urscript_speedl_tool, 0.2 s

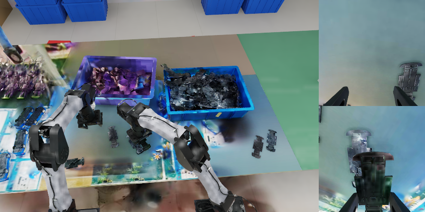R -96 865 399, -4 100 4, 82 0 58, 45. L -340 870 475, -2 100 0, 98 2 17, 68. Camera 932, -1 83 56, 100 1 0

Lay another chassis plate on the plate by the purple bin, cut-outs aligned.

speedl(in_tool([0.049, -0.029, 0.053, -0.01, -0.04, 0.03]), a=5) # right
rq_move(150) # right
speedl(in_tool([0.000, 0.001, 0.018, -0.01, 0.01, -0.05]), a=5) # left
rq_move(69) # left
